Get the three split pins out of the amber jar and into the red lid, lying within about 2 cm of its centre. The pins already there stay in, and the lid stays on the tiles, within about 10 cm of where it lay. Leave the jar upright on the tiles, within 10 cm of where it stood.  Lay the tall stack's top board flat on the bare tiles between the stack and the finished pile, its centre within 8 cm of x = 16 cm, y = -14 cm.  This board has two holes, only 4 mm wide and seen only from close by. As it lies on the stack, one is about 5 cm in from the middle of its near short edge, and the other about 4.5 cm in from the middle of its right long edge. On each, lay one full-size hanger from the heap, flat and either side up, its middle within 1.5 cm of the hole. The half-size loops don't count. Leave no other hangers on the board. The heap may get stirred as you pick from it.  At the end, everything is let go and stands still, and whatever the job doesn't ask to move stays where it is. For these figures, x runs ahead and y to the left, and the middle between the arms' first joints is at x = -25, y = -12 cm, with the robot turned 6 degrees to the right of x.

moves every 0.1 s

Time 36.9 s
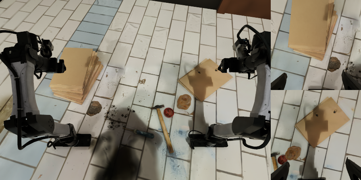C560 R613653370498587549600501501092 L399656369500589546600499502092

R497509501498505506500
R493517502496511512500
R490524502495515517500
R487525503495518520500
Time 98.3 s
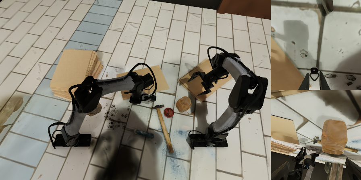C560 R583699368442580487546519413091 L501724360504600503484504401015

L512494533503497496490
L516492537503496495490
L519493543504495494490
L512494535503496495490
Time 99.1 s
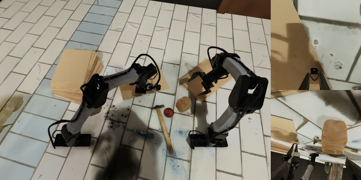C560 R583699368442580487546519413091 L510723377510599509489510401015

L504494521502497497490
L503494518502497497490
L502494517501497498490
L502494516501497498490
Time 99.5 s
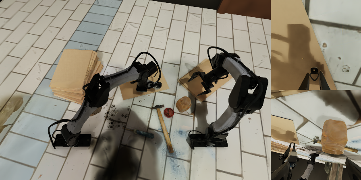C560 R583699368442580487546519413091 L511723380512599510491512401015

L502495516501497498490
L502495516501497498490
L500494514501498498490
L499494511
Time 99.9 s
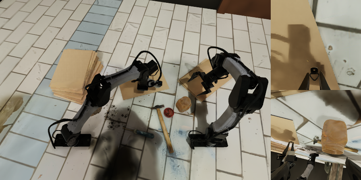C560 R583699368442580487546519413091 L513723383513599511492512401015

L498494509
L498494509
L497495508
L497495508
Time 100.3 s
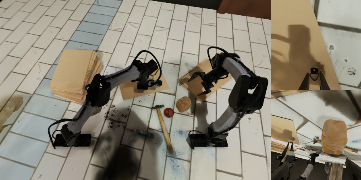C560 R583699368442580487546519413091 L512723383513598512492513401015

L498496507
L499496505
L500498502
hold
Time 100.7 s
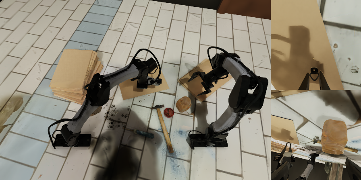C560 R583699368442580487546519413091 L512721385514598513493514401015

hold
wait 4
L502509503
L504518507
L505522509
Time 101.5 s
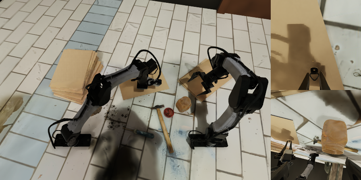C560 R583699368442580487546519413091 L512725386512599512493512401015

L505520509
L505513507
L506508505
L505503503
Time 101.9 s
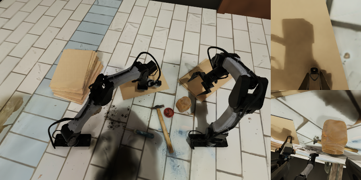C560 R583699368442580487546519413091 L513731388512599512493513401015

L503502501
L502502501
L502501501
L502501501
L502501501
L502501501500500499519
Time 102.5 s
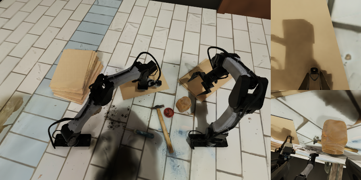C560 R583699368442580487546519413091 L513731388513598512493513401017

L501501500500500500519
L501502499500500500515
L501503497
L500503497
L500503497
L498487495499497500500
L497471493498495500500
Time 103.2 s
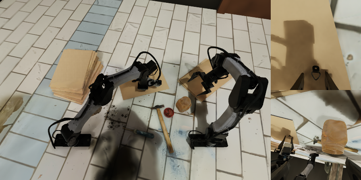C560 R583699368442580487546519413091 L512730388512599511494512401033

L493469487498487500500
L495469487500480497500
L490473484500475497500
L489470481501473497500
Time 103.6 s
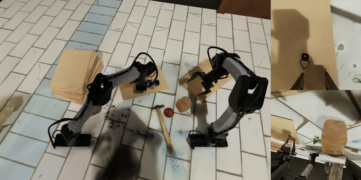C560 R583699368442580487546519413091 L508730383507600507511506401033

L490469481501472497500
L489471481501472497500
L488473482502471497500
L486474481502471498500
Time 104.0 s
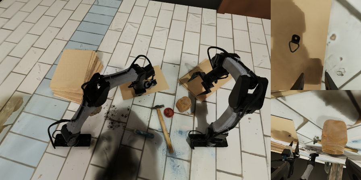C560 R583699368442580487546519413091 L503728376504600505535504407033

L487474481502471498500
L487475482502471498500
L487476482502470498500
L486477482502470498500
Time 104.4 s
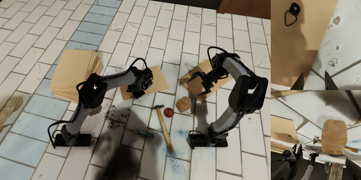C560 R583699368442580487546519413091 L499727369500600503559502419033

L487477482502471498500
L487477482502471497500
L487478481502471497500
L486478480502471498500
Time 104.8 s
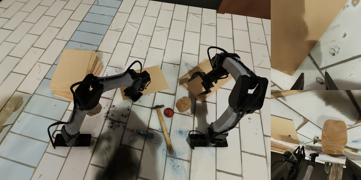C560 R583699368442580487546519413091 L494726362498600501578502438033

L487479480501471498500
L487480479501471498500
L486484479500471498500
L487487479500472497500
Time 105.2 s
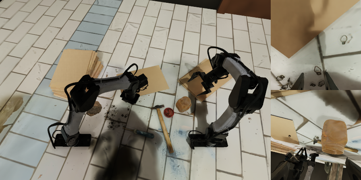C560 R583699368442580487546519413091 L488726356495600499592504461033

L492487485501478497500
L497491489502485497500
L500494492502490496500
L499496493502493497500
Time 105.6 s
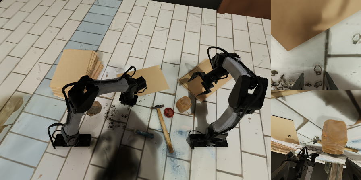C560 R583699368442580487546519413091 L487728353495600498597504474033

L498495494502494497500
L499494495502495497500
L499494494502496497500
L500494495502496497500
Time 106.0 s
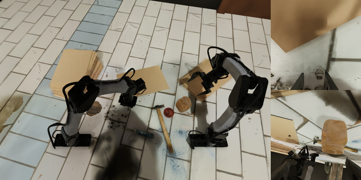C560 R583699368442580487546519413091 L486731352495600498598504478033

L500494494501497497500
L500491495501497497500
L500490495501498498500
L500490495
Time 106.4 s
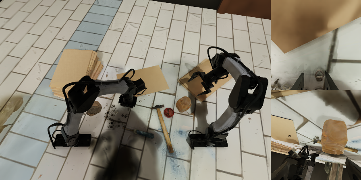C560 R583699368442580487546519413091 L486731352496600498598504480033

L500490495
L500490495
L500490496
L501490497
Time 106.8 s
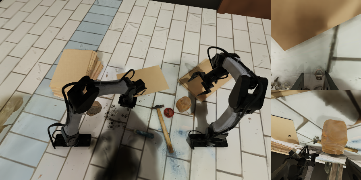C560 R583699368442580487546519413091 L486731351496600498598503480033

L501491499
L501494500
L499497499
L499500499
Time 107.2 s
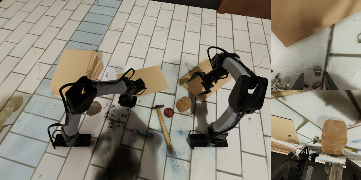C560 R583699368442580487546519413091 L487729351498600499598502481033

hold
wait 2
L501500498500498500500
L501500495500496500500
L502500493500495500500
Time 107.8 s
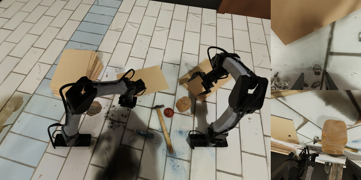C560 R583699368442580487546519413091 L487729350497600499598502483033

L502499492500494500500
L501502495500495500500
L500506498500496500500
L500509500
